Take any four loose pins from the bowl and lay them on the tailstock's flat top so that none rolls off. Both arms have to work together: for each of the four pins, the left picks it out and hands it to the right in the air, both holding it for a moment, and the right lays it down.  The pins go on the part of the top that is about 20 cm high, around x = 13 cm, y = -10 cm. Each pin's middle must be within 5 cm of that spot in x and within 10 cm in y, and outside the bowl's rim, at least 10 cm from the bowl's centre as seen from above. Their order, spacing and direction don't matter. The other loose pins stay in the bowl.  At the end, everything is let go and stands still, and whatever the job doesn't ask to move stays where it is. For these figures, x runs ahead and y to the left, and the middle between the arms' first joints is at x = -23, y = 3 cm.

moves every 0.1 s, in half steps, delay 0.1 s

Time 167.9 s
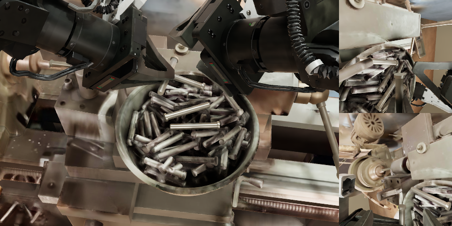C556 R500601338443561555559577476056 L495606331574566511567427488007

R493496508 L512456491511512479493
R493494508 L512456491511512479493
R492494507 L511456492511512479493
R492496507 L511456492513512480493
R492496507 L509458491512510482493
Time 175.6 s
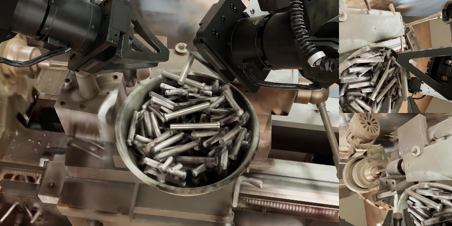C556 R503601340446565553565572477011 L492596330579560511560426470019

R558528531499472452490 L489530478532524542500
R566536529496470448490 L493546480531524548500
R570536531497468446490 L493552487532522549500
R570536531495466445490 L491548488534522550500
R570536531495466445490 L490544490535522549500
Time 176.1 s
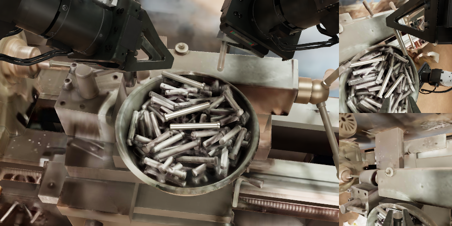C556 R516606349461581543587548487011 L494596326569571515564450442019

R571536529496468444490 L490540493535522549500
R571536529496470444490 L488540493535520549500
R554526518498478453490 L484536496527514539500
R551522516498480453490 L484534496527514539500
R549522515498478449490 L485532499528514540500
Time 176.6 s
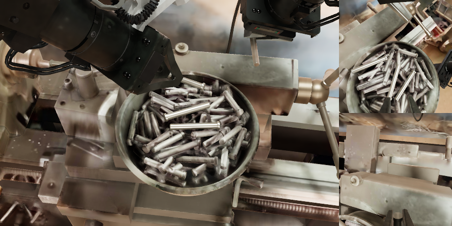C556 R525611354475590535596527501011 L496599325559578521562474426019

R542516516499484459490 L486530497522512535500
R539522512499486461490 L486530497526512537500
R536524508498488462490 L485530499530514541500
R529524509498492470490 L486530497534518546500
R523526508501496478490 L486530497536520547500
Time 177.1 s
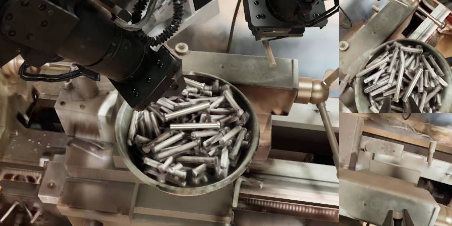C556 R530615356488594532599508512011 L497602324550582529555496417019

R518520505502500483490 L480524503527512539500
R514524503500500487490 L478524506524510536500
R511522506504502488490 L479526509523508537500
R510516510506502489490 L481526506519508533500
R509512509507502490490 L483526502514504528500
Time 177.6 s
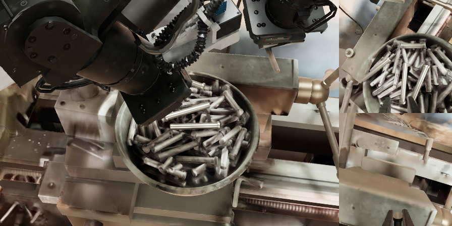C556 R531619356492595529599504514011 L498604323541583538544518412019

R509504512509502491490 L482526504511502526500
R510504510507502492490 L483528502506500523500
R510498510508502493490 L485530503502498522500
R509498509508502493490 L483528502501496519500
R507498508508502493490 L482522499502496517500
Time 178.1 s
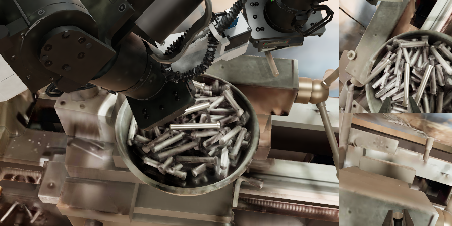C556 R531620356492595529599504514011 L498606324537584540540525412019

R508498507507502492490 L480518499501496514500
R508498507507502492490 L483518498501496514500
R508496507507502492490 L483518498501496514500
R508496507507502492490 L483518498501496514500
R508496507507502492490 L483518498501496514500
R508496507507502492490 L483518498501496514500
R508496507507502492490 L483518498500496513500
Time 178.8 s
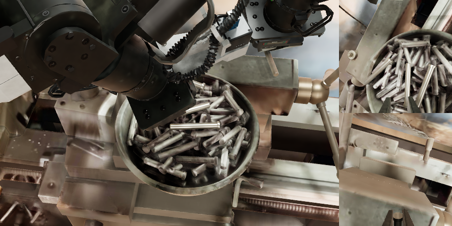C556 R531620356493595529599503514011 L498606324536584541540526412019

R510498507507502492490 L486516497499498511500
R508498507505502496490 L489514499498498508500
R504498502 L492510498497498505500
L493510496
L495510497
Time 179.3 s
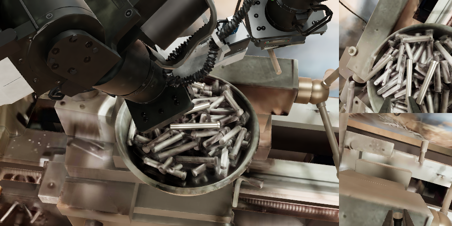C556 R532620357496595531599500513011 L497607324533585542539528413019

L495510497
L495510497
L495510497
L495510497
L495510497
R500496500 L495510497
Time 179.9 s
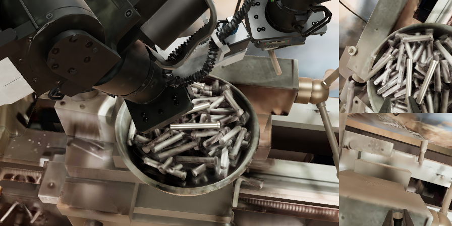C556 R533621357496595531599500513011 L497607324533585542539528413019

R500494500 L495510497
R500496500 L495508497
L496508498
L498508499
L498506499
R500502500 L498504499
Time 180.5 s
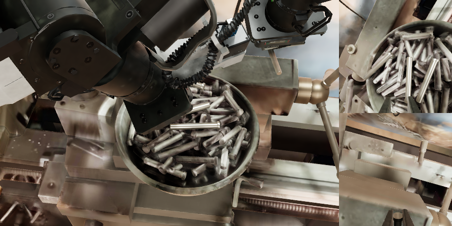C556 R533620357496595531599500513011 L496608324532585542539528412019

R499508502498500499490 L498504499
R499508502 L498504499
R498512504 L498504499
R498518504495500497490 L500504500
R498518504 L498504499
R497524505493500496490 L498504499
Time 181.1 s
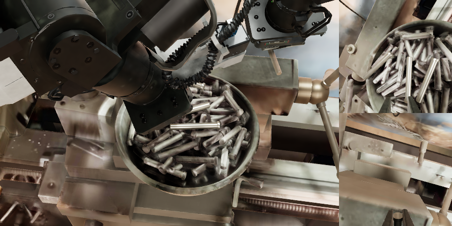C556 R533621357497595531599499513011 L496608324531585541539528412019

R497530505490500497490 L498504499
R495530504492500498490
R494536506490500497490
R494542506488500496490
R494540506488500496490
R496546507487500495490
R495546509487500495490
R496544507487500495490
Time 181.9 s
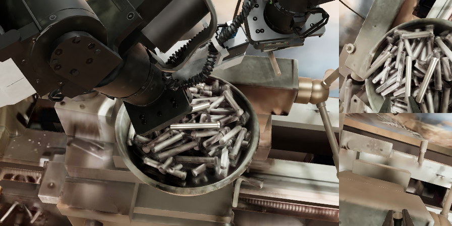C556 R533622358497595530599499513011 L496608324531586541539528412019

R495538504488500496490
R495530504490500497490
R495528504492500498490
R496528503492500498490
R496528503492500498490
R496528503492500498490
R496528503492500498490
R496528503490500497490
R496526503492500498490
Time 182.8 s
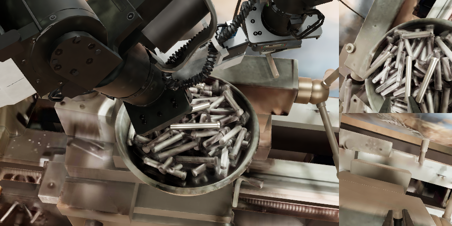C556 R533625358498596528599498513011 L496608324531586541539528412019

R497520501492500498490
R500500500500500500490
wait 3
R500502500500500500514 L503502499
R500502500500500500514 L504502500
R500502500500500500511 L507508499499502502500
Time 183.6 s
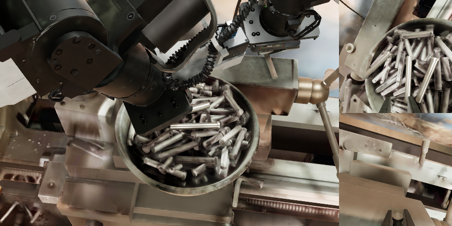C556 R532625359498596529599498513023 L496608324531586541539528412019

L509512500
L509514500
R500498496 L511516501498502504500
R500496496 L512516502
R500494496 L512514502
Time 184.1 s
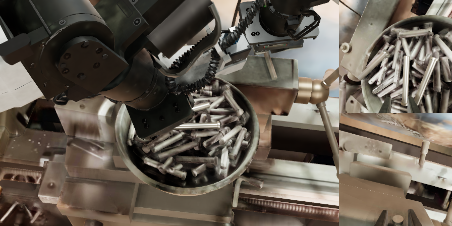C556 R532625359498596529599498512023 L496611323530587540538528412019

R500488496 L512512504499502502500
R500482496 L512512504
R500480496 L512514507499500502500
R500476496 L512512507
R500474496 L512512507499500502500
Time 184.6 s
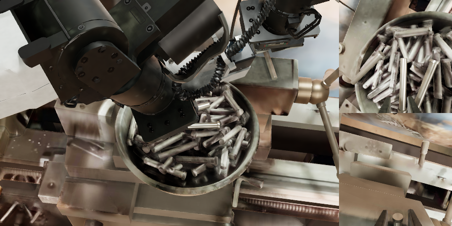C556 R532624360498596529599498512023 L497614324527588538537527411019

R500478496 L512508504
R500478496 L511506506
R500482496 L509504505500500500500
R500486496494500499500 L509504505
R501488494494500499500 L511506506500500500495
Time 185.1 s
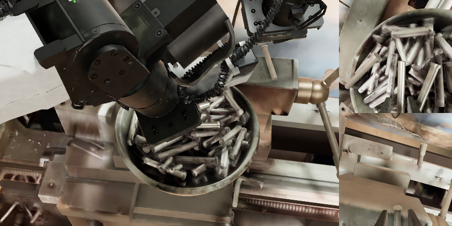C556 R532620360497595531599499512023 L498616324526589538537527411019

R501488494494500499500 L511506506500500500495
R501488494494500499500 L509504505
R500488496 L509506505
R501492494 L511506506500500500500
R501496494 L511512506
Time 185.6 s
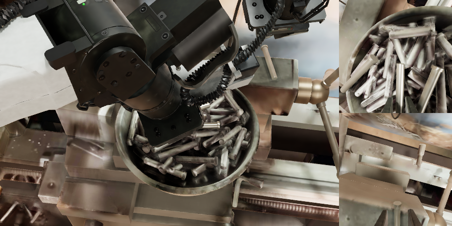C556 R532617360497595530599499512023 L498618324524590537536527411014

R500498496 L512514507499500502500
L512514507
L512514507499500502500
L512514504
R500500500500500500500 L500500500
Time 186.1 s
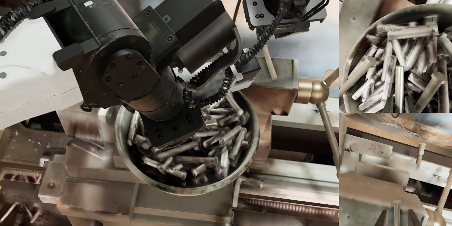C556 R532617359498595530599498512023 L498619324523590537536527411014

L500500500500500500500
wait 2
R499492497501502503500
R497484496500502504500
R494482494501506512500 L500500500500500500491
R490480493503508520500 L500500500500500500491
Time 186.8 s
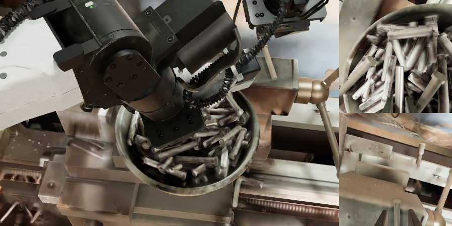C556 R532617360498595530599498512023 L498619324523590537536527411012

R487480491504514527532 L498502499497500501489
R481476485504516534532 L496504500497500501492
R476466485509518539517 L494498499497500501493
R474458486514520542500 L492492498497500501493
R469456486513520543500 L488480496
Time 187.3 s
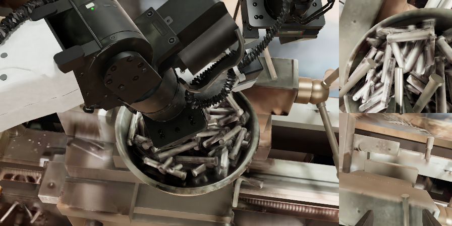C556 R530617357489595528599510506055 L499619324524590538536528411007

R465456485513520543500 L488468493
R459454487513520543500 L486456492492494493493
R457454483513520543500 L487450495487488486493
R453452482512520545500 L493456496479482475493
R450448480514518546500 L496464500472476467493
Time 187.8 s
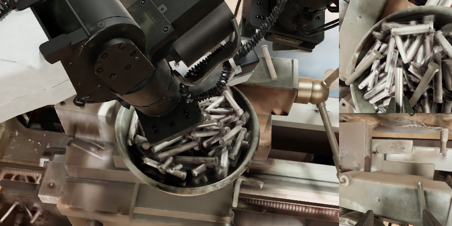C556 R526613352475591534596528493055 L497615323523590536539525412007

R445448480514516546500 L500468500467472460493
R445446480514516546500 L505462498466472454493
R447446480514516546500 L509454496466472450493
R447446480514518546500 L511448497468472446493
R447444480514518546500 L513442498470472445493
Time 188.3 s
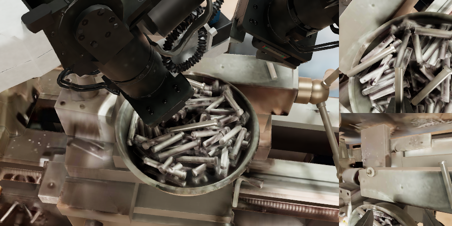C556 R519609346461582542586549483055 L495615325532592523560498420007

R447442480514518546500 L516434500472472442493
R449442481514518546500 L520430501475472441493
R450442482514516546500 L520430504475472441493
R454442484513516543500 L520428504475474441493
R457442486514516542500 L521426507476474439493
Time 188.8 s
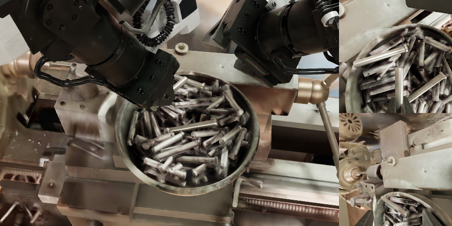C556 R511605340450572549572565476055 L494612327548587515573470439007

R463444489513514534500 L520426506476474439493
R466446491513510530500 L520422506476474439493
R474450497514510521500 L522420505479474438493
R479456498512508516500 L522420505479474438493
R479464498511506513500 L520422504480474439493
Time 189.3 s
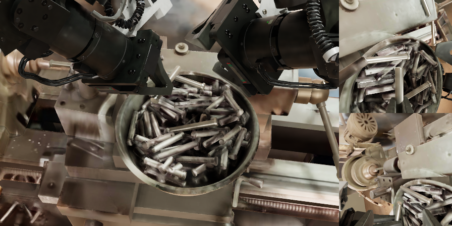C556 R505601337445565552563574474055 L494610328563577511575444465007

R478466499512504511500 L521420507484476441493
R476472503512504511500 L520422506492482448493
R477476506513504509500 L520422506497490455493
R481480510511504508500 L518424505502496462493
R482486513510504507500 L514428503508500468493
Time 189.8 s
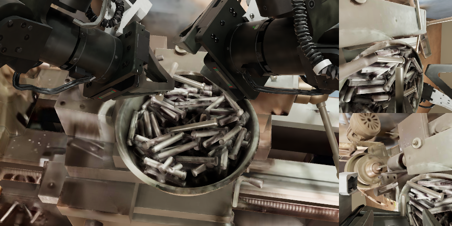C556 R501601335444564553562575475055 L495608329573567513568428485007

R482488513509504509500 L512434499510504473493
R479494514507504508500 L508436498511506476493
R479496514508504507500 L508436498512506477493
R481496515508502507500 L508438498514506478493
R484492512508502507500 L507438499514506478493
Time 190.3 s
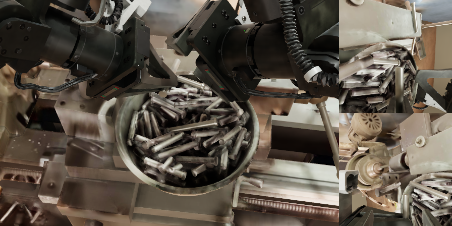C556 R499601335444563554561575475055 L496608330575565513566426487007

R489490512508502507500 L505438498513506480493
R489488512508502507500 L506438497513508480493
R490488510506502506500 L506440497513508480493
R490488510506502506500 L506438497513508480493
R490488510505502507500 L505438498513506480493
R492488511505502507500 L504438497513506480493
R492488511506502506500 L505438498513506480493
R492486511508502507500 L506440497513508480493
R490486510508502507500 L505438498515508481493
R492486511508502507500 L504440497515508481493
R493486510506502506500 L504440497515508481493
R491488509506502506500 L504440497515508481493
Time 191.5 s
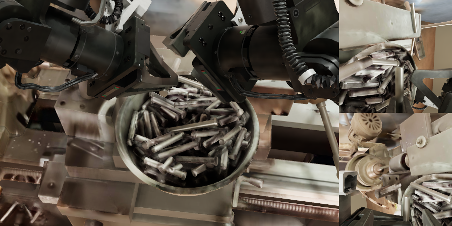C556 R498602336444563554561575475055 L496608330575565513566426487007

R491488509506502506500 L505440498515508481493
R491488509505502507500 L505440498515508481493
R493488510505502507500 L505444498514506483493
R493488510506502506500 L505450498513506484493
R493488510506500506500 L505454498512506486493
R493488510506500506500 L505456498510506485493
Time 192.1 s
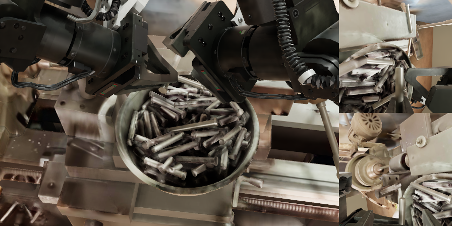C556 R498602336444563554561575475055 L496606329577563514564425486007

R493488510506500506500 L505456498510506485493
R493488510506500506500 L505456498512506486493
R493488510506500506500 L505456498512506486493
R493488510506500506500 L504456500512506486493
R493492508504500505500 L504456500512506486493
R495496504 L505456498512506486493
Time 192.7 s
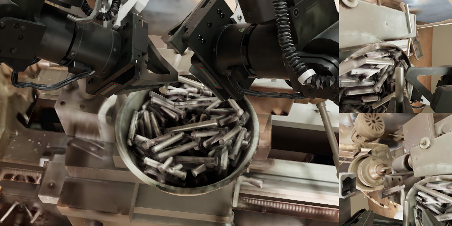C556 R498600337443561556560577477055 L496606329577562514564424486007

L505456498512506486493
L504456500512506486493
L504456500512506486493
L505456498512506486493
L504456500512506486493
L504456500512506486493
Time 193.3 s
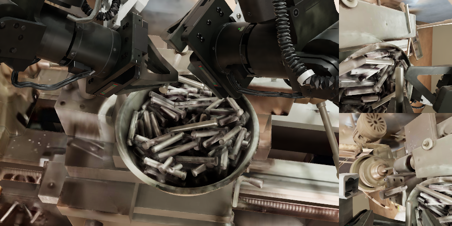C556 R497600337443560556559577477055 L496606329577562514564424486007

L505456498512506486493
L505456498512506486493
L504458500512506486493
L504456497512506486493
L504458497512506486493
L504458497512506486493
L504458497511506488493
L504462497509506487493
L504462497509506487493
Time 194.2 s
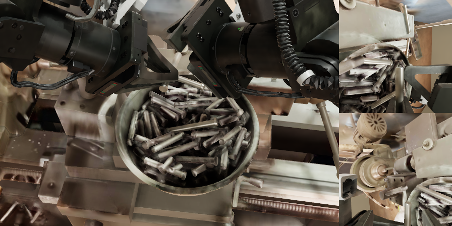C556 R497600337443560556559578477055 L496605329577562514563424485007

L504462497509506487493
L504462500511504488493
L503462499511504488493
L503466499510504490493
L503472499507504490493
L503476499507504492493
L503476499507504492493
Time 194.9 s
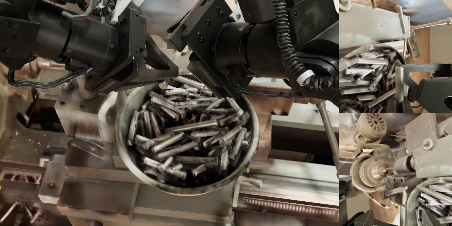C556 R497600337443560556559577477055 L496603329579560515562423484007

R497504501 L502490501504502497493
R493508501 L500502500500500500493
R490510501
R486510501
R488504501502500501460
R493500501502500501460
R497496501504502502464
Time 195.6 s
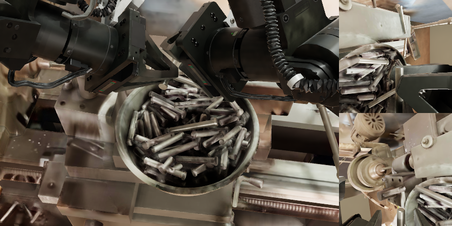C556 R496603337443561555559577476026 L496603329579560514562423484007

R497496501503502499483
R495490502504500502492
R496490500504500502493
R496490500504500502493
R496490500
R496490500
R496490500
R496490500
R496490500
R496490500 L502496501
R496490500 L499496502
R496490500 L499496502500500500514
R496490500 L500496500500500500512
R497490501 L503496499500500500509
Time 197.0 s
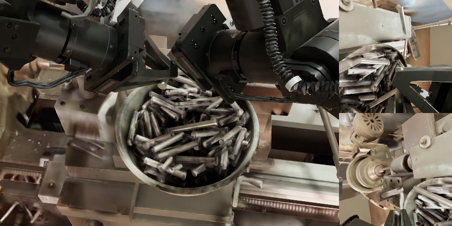C556 R496603338444560557559577476008 L495604329578561514562423485019

R497496496 L504494502
R497496496 L501494503
R497496496 L501494503
R497496496 L501494503
R497496496 L499494502
R499494497 L493488501
R502494496 L486484497
R507490499 L477478492
R512488502 L469472490503502499500
R521490507498494495493 L467472485508514502500
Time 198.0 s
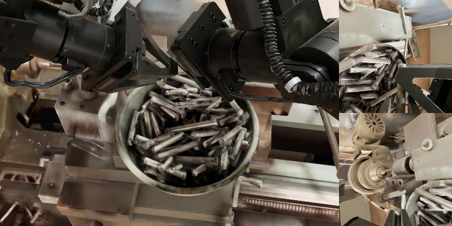C556 R496603338444560557559577476008 L494603330578560515562423485019

R530492512499492488493 L470478479512524504500
R541502517499486472493 L484486475517536507500
R548516521495480459493 L492492473521546507500
R556532523492474448493 L504502472525552509500
R566546522489472444493 L509514475524554511500
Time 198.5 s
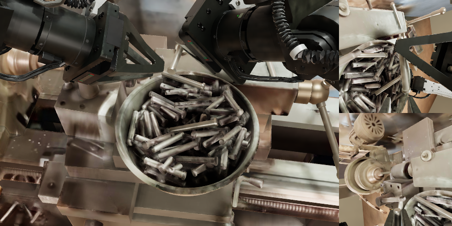C556 R499601342446564555567572481008 L491598327580559511559426467019

R575554517487470441493 L515528476523554512500
R578554515485468440493 L517532473522556514500
R580552516485468440493 L517530468523556512500
R583550515487468441493 L519526465524558511500
R582550512485468440493 L521528461521558511500
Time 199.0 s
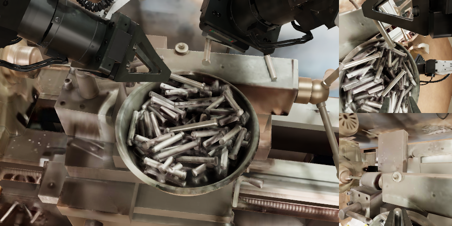C556 R509607351461580546588548491008 L493601326578563500549439438019

R582548512486470438493 L520528463521558511500
R567536502487478452493 L513524468513544509500
R565534497486480449493 L511526467512544511500
R566532495487480448493 L511524467512546511500
R558524497490484456493 L511522472509538509500
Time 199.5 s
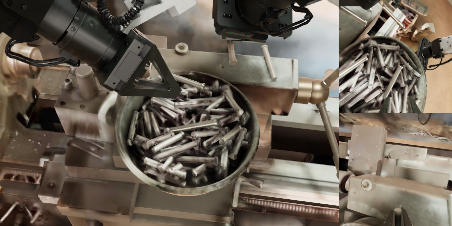C556 R517612356479590539598520506008 L497603322573568489530454416019

R554532493486486458493 L506526472508540511500
R551532489487488461493 L504528471511542513500
R546526491488492468493 L504524475508534511500
R542528486488496475493 L502530476506536514500
R537526486490498481493 L498532478507534517500
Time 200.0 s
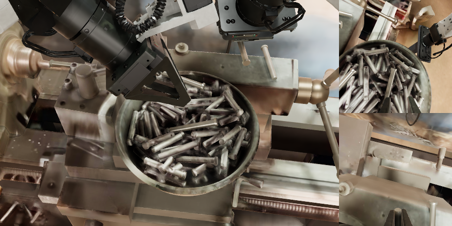C556 R521616358489593536599507512008 L499604320569570483514464408019

R534526487491500484493 L499532486505532516500
R533532486490500485493 L493538483502526517500
R530532487491500488493 L492538485499520518500
R528526490492500489493 L491534486496516516500
R527518492494502490493 L495532488494510515500
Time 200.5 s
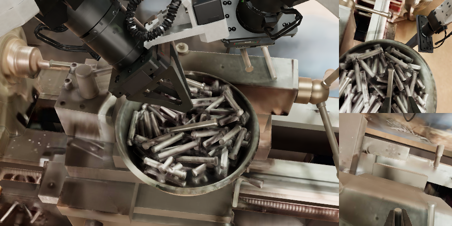C556 R522619357492594534599503513008 L500605319565573479501471404019

R527514492496502491493 L494532490492508514500
R528514490494502490493 L494530490491506513500
R528512490494502490493 L494530490491504513500
R528506490496502491493 L494528490491504513500
R528506490496502491493 L492526489491504513500
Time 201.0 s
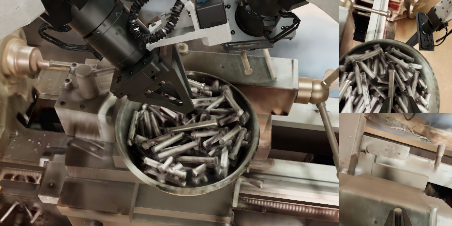C556 R522621357492594534599503513008 L501606319564574478498473404019

R528506490496502491493 L492528489490504515500
R529506488494502490493 L492526489491504513500
R529508488494502490493 L494526490491502513500
R525506488493500492493 L494526490491502513500
R523506487493500492493 L494526490491502513500
